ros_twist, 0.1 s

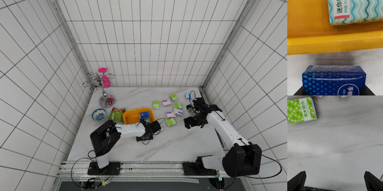R 248 -285 141, 16 0 -99, 24 -97 4, 93. L 202 52 28, 23 6 -97, 16 -99 -3, 68. Camera -120 48 890, 65 1 -76, 0 -100 -1

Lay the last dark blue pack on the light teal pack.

right_twist: {linear: {x: 0.000, y: 0.000, z: 0.000}, angular: {x: 0.00, y: 0.00, z: 0.00}}
right_gripper: {position: 0.093}
left_twist: {linear: {x: 0.106, y: -0.020, z: 0.215}, angular: {x: -0.05, y: 0.09, z: 0.11}}
left_gripper: {position: 0.064}
